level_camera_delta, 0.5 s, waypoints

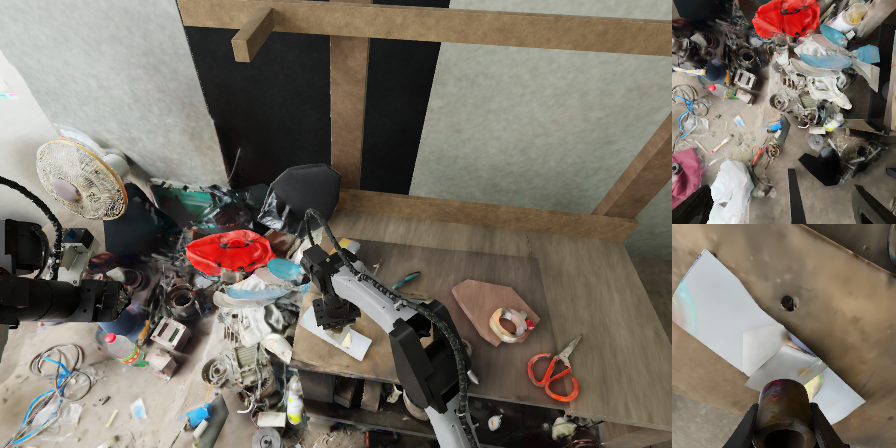R 3 819 392, 1 100 0, 97 -1 23, 34. L -416 564 314, 0 88 48, 100 0 0, 93. Camera 874, 0 75 66, 100 0 0

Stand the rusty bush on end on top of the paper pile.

R500523503500504500466 L500500500
